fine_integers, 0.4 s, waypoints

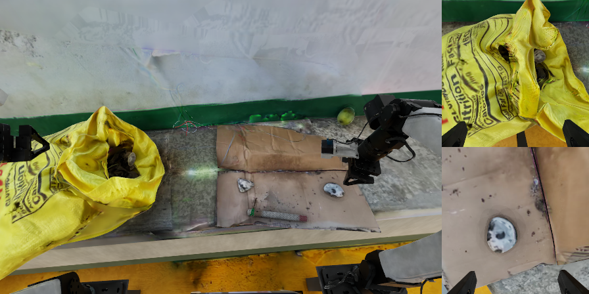R 277 -383 102, -3 13 -99, 94 -34 -7, 79. L 273 401 317, 48 -1 -88, 0 -100 1, 95. Camera 4 -2 692, 54 -2 -84, -6 -100 -2
27712,-38268,10239,-24739,-17323,-737,7901,27326,40148,31747,30365,113,7697,9460

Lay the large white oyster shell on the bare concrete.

26683,-37768,7802,-23059,-18835,590,7582,27326,40148,31747,30365,113,7698,9460
